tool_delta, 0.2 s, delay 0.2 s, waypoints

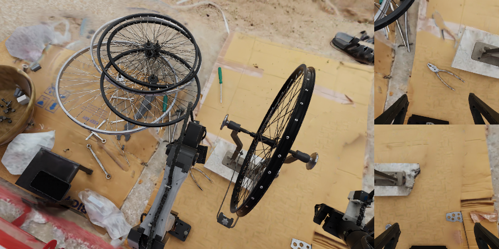R 457 714 9, 22 88 43, 89 1 -47, 93. L 15 791 245, 10 93 35, 97 -2 -22, 82. Camera 1040, 0 91 41, 100 0 0

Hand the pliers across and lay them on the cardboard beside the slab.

L475508546511498469495
